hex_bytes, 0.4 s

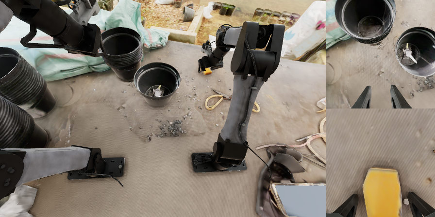R 256 541 603, -12 95 29, 96 3 30, 79. L -193 254 358, 12 83 54, 98 0 -21, 30. Camera 555, 1 85 52, 100 -1 0

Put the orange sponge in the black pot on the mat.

8027F97FD80080080020B800800800800800800ADA
